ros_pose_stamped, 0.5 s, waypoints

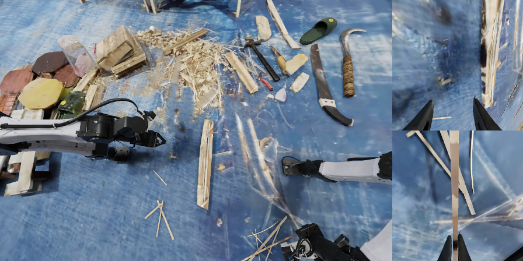R -255 -387 80, 1 0 -100, 91 42 1, 6. L 58 199 127, 8 -55 -83, -14 -83 53, 45. Camera -82 -2 722, 32 7 -94, 8 -100 -4
right_pose: {position: {x: -0.2549, y: -0.3875, z: 0.0797}, orientation: {x: 0.539, y: 0.842, z: 0.002, w: 0.005}}
right_gripper: {position: 0.0059}
left_pose: {position: {x: 0.0577, y: 0.1992, z: 0.1270}, orientation: {x: 0.956, y: -0.057, z: 0.059, w: 0.282}}
left_gripper: {position: 0.0448}

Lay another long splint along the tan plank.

right_pose: {position: {x: -0.2135, y: -0.2878, z: 0.0841}, orientation: {x: 0.749, y: 0.663, z: -0.004, w: -0.015}}
right_gripper: {position: 0.0000}
left_pose: {position: {x: 0.0575, y: 0.1992, z: 0.1270}, orientation: {x: 0.956, y: -0.057, z: 0.059, w: 0.282}}
left_gripper: {position: 0.0449}
